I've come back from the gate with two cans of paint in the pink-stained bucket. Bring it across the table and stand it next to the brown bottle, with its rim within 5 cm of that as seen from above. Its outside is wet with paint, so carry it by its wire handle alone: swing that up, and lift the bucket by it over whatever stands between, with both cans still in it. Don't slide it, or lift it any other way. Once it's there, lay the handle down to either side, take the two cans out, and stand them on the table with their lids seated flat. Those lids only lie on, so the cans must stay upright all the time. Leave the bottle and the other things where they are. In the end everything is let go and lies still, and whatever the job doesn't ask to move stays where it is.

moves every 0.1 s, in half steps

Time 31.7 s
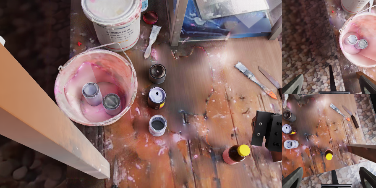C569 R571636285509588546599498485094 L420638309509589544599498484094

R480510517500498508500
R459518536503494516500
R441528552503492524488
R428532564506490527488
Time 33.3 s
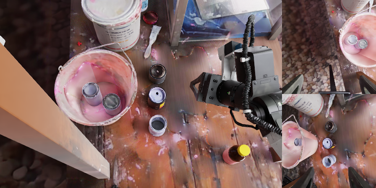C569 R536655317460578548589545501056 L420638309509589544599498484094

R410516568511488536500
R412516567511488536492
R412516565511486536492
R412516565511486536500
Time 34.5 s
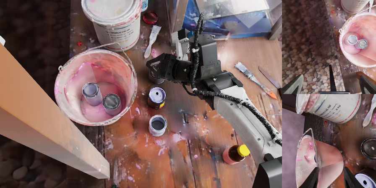C569 R506672341428553544564576513042 L420638309509589544599498484094

R452468534515492522500
R456470528514492519500
R462474525512492517500
R463474522511492515500
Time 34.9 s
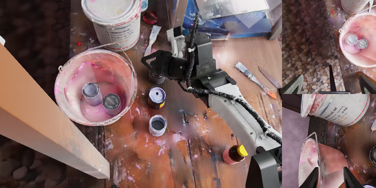C569 R502672344424548544559579515042 L420638309509589544599498484094

R465476522512492513500
R465478522512494513500
R466478519512494513500
R471476515510494512500
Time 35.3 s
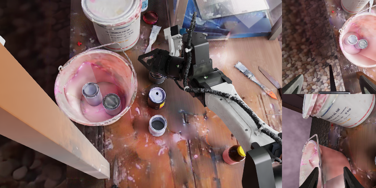C569 R500673345423545544557581516042 L420638309509589544599498484094

R477474514509494510500
R481472512511494507500
R480474510511494507500
R482476510510494505500
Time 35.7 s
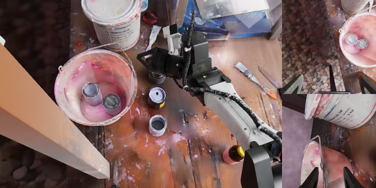C569 R498671346421543544555582518042 L420638309509589544599498484094

R485482507508496506500
R489488504505498503500
R494496502
hold
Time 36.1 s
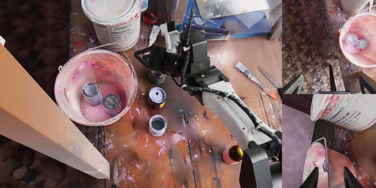C569 R497669347420540544553582521042 L420638309509589544599498484094

hold
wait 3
R488504508501498504500
R473510515503494510500
R450514526505490515500
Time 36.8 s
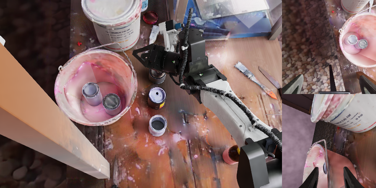C569 R495670349419538544551583523042 L420638309509589544599498484094

R432516532505486522500
R429506533505484523500
R432498530507484523500
R447488525507488521500
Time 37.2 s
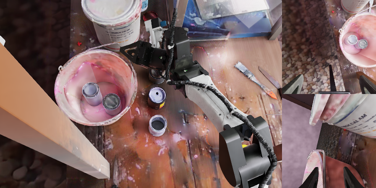C569 R484675355412529538541587527042 L420638309509589544599498484094

R457484522508490518500
R467486515505492515500
R474490510504494511500
R485474500509494503500
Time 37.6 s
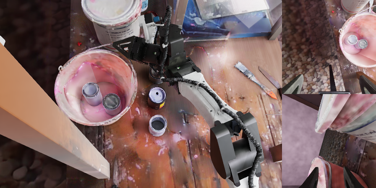C569 R479673358409521536533589531042 L420638309509589544599498484094

R492456494518494497500
R496436489529494491500
R497422482537492484500
R493408471544492480500
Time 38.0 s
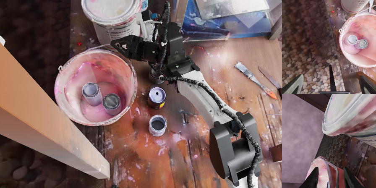C569 R478671358409521535535584541042 L420638309509589544599498484094

R490386461551490476500
R489366453557492476493
R488356449562492476493
R485360444562492476492
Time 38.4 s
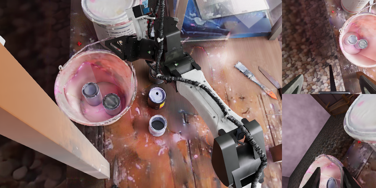C569 R474659352409522534539568561035 L420638309509589544599498484094

R483376438561494475500
R482396435559496473494
R483408432556496472500
R481422426556496470494
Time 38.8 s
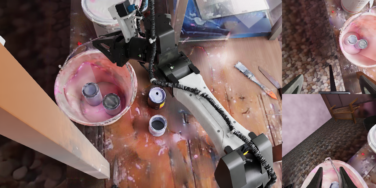C569 R468645343408521534540544580027 L420638309509589544599498484094

R485436425554498471500
R487450426552500471494
R491458432546502473500
R497460444541502477500
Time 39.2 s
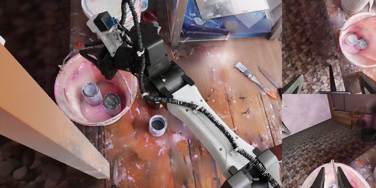C569 R461639332409522535539520590021 L420638309509589544599498484094

R504466453536504480500
R511470461530506482500
R512474465524506484500
R515472474519506488500
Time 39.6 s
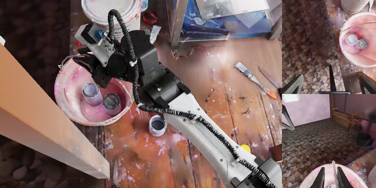C569 R459637328410523536539507592021 L420638309509589544599498484094

R517482482512506490500
R522492489506506492500
R522498491502506493500
R520502492500506494500
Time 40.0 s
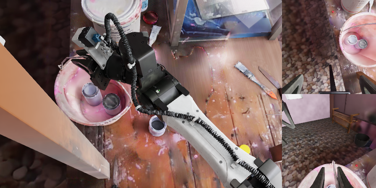C569 R458638327410523537539503592021 L420638309509589544599498484094

R519502494500506494500
R520500496500506494500
R519498494502506493500
R519498494500506494500
R519498494500506494500
R519498494500506494500
R519498494500506494500
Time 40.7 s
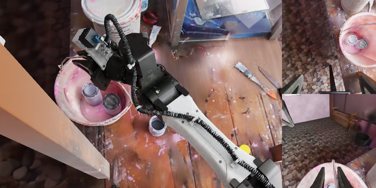C569 R458639327410524537539502592021 L420638309509589544599498484094

R517496495501506496500
R513488494
R509484495
R505486496
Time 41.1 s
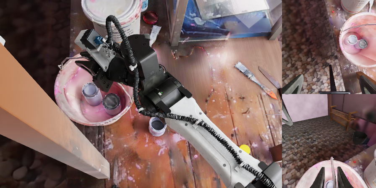C569 R461638326412526540541501591021 L420638309509589544599498484094

R502496499
hold
R498508501
R498508501
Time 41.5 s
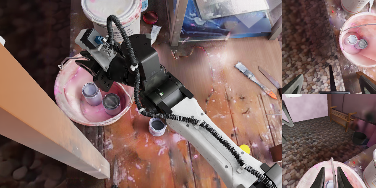C569 R461637326412526540542501591021 L420638309509589544599498484094

R498506501
R498504501
hold
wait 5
R498502501500498500480
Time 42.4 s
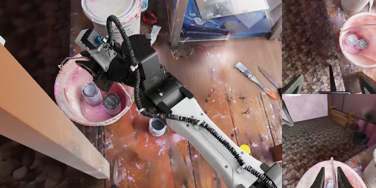C569 R461638326412526540542501591014 L420638309509589544599498484094

R498502501500498500480
R499502503500500500494
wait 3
R499488503503500501497
R497474505
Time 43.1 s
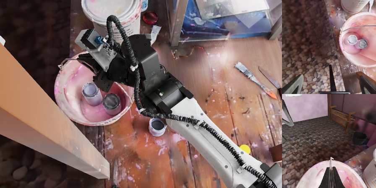C569 R461638326412526540541501591005 L420638309509589544599498484094

R497458505506500505497
R496444508508500506497
R499418509508500506497
R502396508508500506497
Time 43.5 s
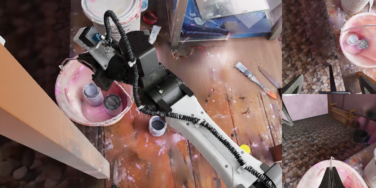C569 R461637326413530539542503591005 L420638309509589544599498484094

R515368502511500507497
R527344498514500510497
R522358495517498514497
R527376498517498514497
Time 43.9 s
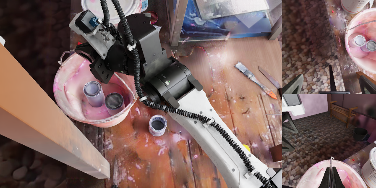C569 R463625326414532539542504591005 L420638309509589544599498484094

R529402499514498510497
R522424497511496509497
R514426498514496512497
R503428497517494515497
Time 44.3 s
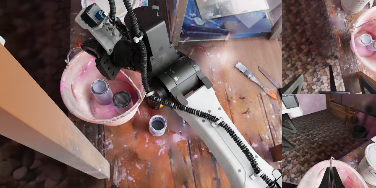C569 R466624326416536539544506590005 L420638309509589544599498484094

R498424494520492517497
R496420495521492519497
R496420495521492519497
R497422497520494517497
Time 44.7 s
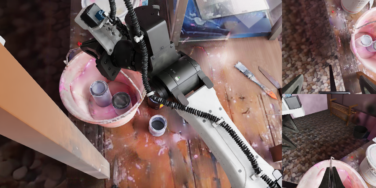C569 R466624325415536538543506590005 L420638309509589544599498484094

R498428501519496515497
R499446503516498512497
R498472507511500509497
R498492507506502505497
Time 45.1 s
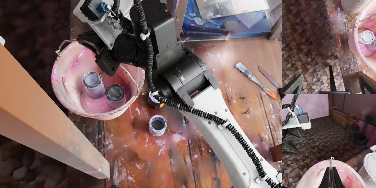C569 R466614325412527538540502591005 L420638309509589544599498484094

R497498505
R499506503
R499510503
R501510502
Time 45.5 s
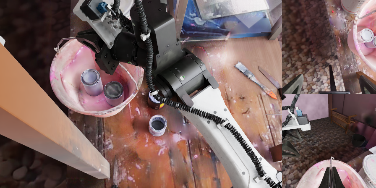C569 R466614326412526539540501591005 L420638309509589544599498484094

R502504499
hold
hold
hold
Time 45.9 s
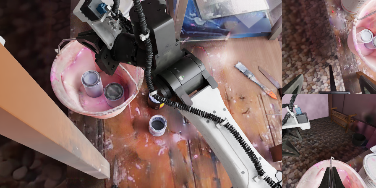C569 R466615326412527539540502591005 L420638309509589544599498484094

R502496499
R502496499
R501496497
R501496497
R501496497
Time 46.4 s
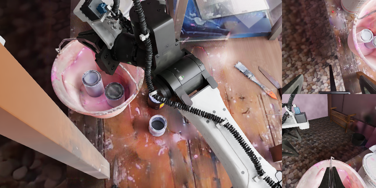C569 R466616326412527539541501591005 L420638309509589544599498484094

R501494497
R501494497
R516490497500504500497
R530488497500508500497
R557480495501516502497
R586460492505522503497
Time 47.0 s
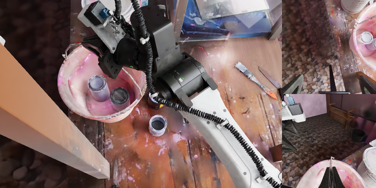C569 R469621326415532541545504589005 L420638309509589544599498484094

R575440493510520505497
R580422494515522508497
R580424494516522510497
R583444491511524507497
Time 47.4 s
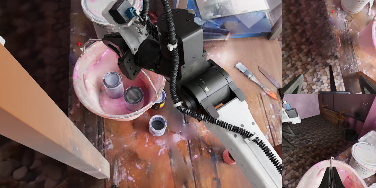C569 R481615325419530551554502584005 L420638309509589544599498484094

R593458496506526505497
R596464499506528505497
R590466499506528505497
R591466497508528504497
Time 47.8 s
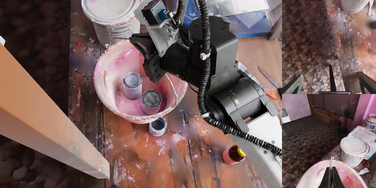C569 R493614325426530560564502577005 L420638309509589544599498484094

R592464498508528504497
R590466499509528503497
R594468498508528504497
R596474497508528504497
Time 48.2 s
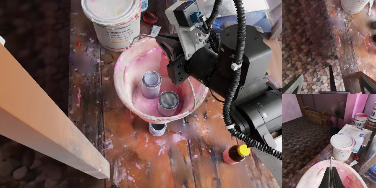C569 R509612324436530571574502567005 L420638309509589544599498484094

R590476499507528502497
R590478499507528502497
R592480498507528502497
R589484497507528502497
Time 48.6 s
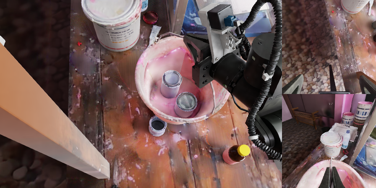C569 R523611323446529579583501556005 L420638309509589544599498484094

R592484498507528502497
R592482498507528502497
R588482500507526502497
R590488499506526500497
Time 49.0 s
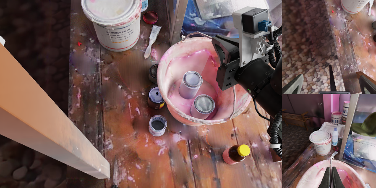C569 R537611323457529586590501544005 L420638309509589544599498484094

R590498499506526500497
R584504499504524501497
R577520499504516501497
R569532499506510500497
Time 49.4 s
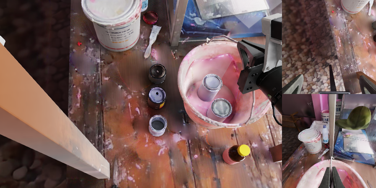C569 R551615322469530590595501532005 L420638309509589544599498484094

R552528500509504501497
R534536500508498500497
R517538501511492501497
R506518500515490500497
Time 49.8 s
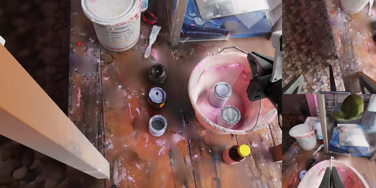C569 R559626322472532591596503528005 L420638309509589544599498484094

R500518500514490498497
R494514502514490498497
R494506502516492497497
R496508501514494498497
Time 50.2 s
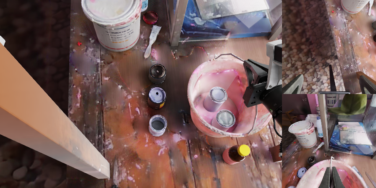C569 R559633322470531590595504530005 L420638309509589544599498484094

R496506501514494498497
R498504501514496498497
R499494503511496496497
R499490503511496496497
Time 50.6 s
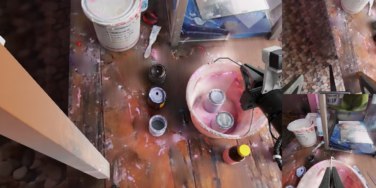C569 R559637322470531590595503530005 L420638309509589544599498484094

R499488503511496496497
R499496503511496496497
R498500501510496497497
R498502501508496498497
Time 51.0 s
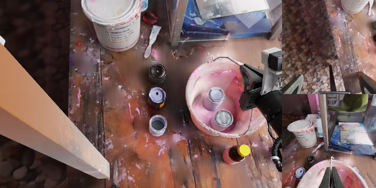C569 R559638322470529591595503531005 L420638309509589544599498484094

R499506503506496498497
R499506503505496496497
R499504503
R500504500
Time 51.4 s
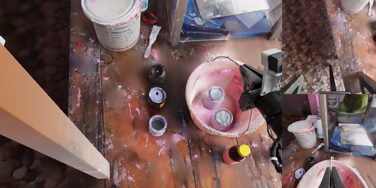C569 R559638322470527591595502531005 L420638309509589544599498484094

R501504502
R499504503
R499504503
R499504503
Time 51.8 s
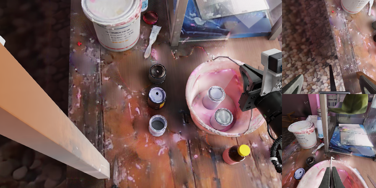C569 R559638322469526591595502531005 L420638309509589544599498484094

R501506502
R501504502
R501506502
R501506502
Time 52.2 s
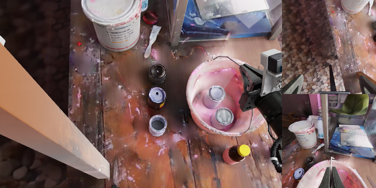C569 R559638322469525591595500533005 L420638309509589544599498484094

R501506502
R501506502
R501506502
R501506502
R501506502
R501504502
R501506502
R501504502
R501504502
R501504502
R501504502
R501504502
R501504502
R501504502
R500504500
R501504502498500501519
R501504502498500501519
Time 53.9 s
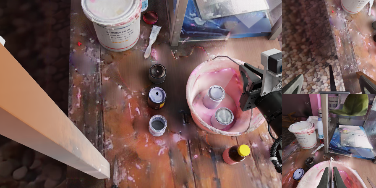C569 R559636322468523592595499533015 L420638309509589544599498484094

R500506500496500501514
R501522496490500501500
R501526496488500502500
R501526496488500502500
R479528488491500490500
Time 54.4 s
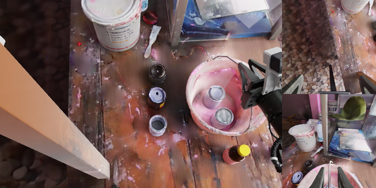C569 R559635323469521593595498532022 L420638309509589544599498484094

R459530482492500480500
R438536475497500465500
R425540469503500455500
R456536472503504461500
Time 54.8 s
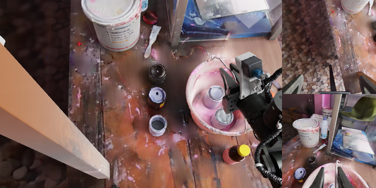C569 R549638321467525591592488536022 L420638309509589544599498484094

R466544473504508459500
R466544473507508456500
R476538476507508462500
R469546476508506460500
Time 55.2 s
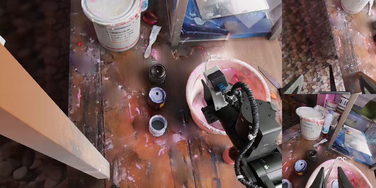C569 R539645317470530590587471539022 L420638309509589544599498484094

R469544482514508458500
R477538486513508462500
R469552487513504460500
R472562492513506456500
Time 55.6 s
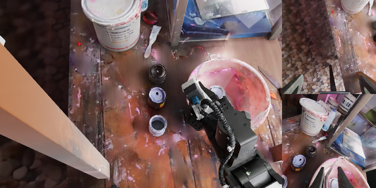C569 R532652314476531592579452537022 L420638309509589544599498484094

R479558492511506463500
R476566491513504460500
R483564493516506457500
R489550493515506466500
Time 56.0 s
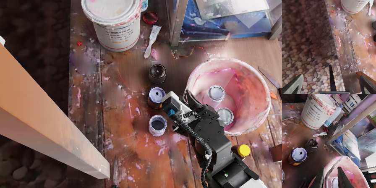C569 R526663313480532593567436537022 L420638309509589544599498484094

R492552494515504466500
R494548495517504467500
R490550495516504466500
R487552492514502464500
